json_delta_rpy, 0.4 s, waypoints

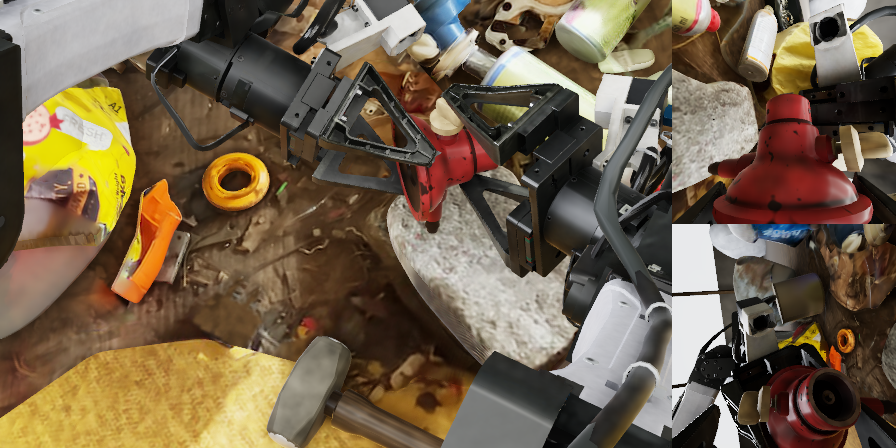R 410 -49 203, 35 92 -19, -9 -17 -98, 92. L 391 -9 180, -7 -96 -28, -22 -26 94, 85. Camera 55 -174 781, 40 28 -87, 41 -90 -10

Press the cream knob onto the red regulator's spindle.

{"right": {"position": {"x": 2.0, "y": 6.0, "z": -6.7}, "rotation": {"roll": -0.7, "pitch": 0.7, "yaw": 0.0}}, "left": {"rotation": {"roll": -0.3, "pitch": 0.7, "yaw": 0.1}, "grip": 0.47}}
